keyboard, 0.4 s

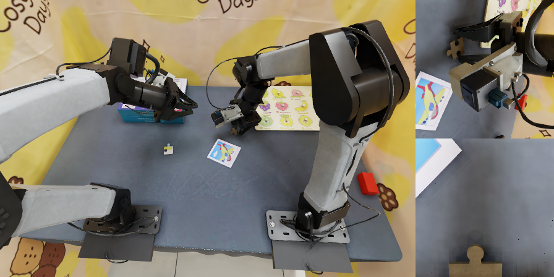R 96 542 396, -19 98 -7, -38 -1 92, 47. L -50 390 353, 79 57 21, 55 -82 15, 23. Camera 558, -1 84 54, 100 1 0

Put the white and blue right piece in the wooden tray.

R> r1 x9
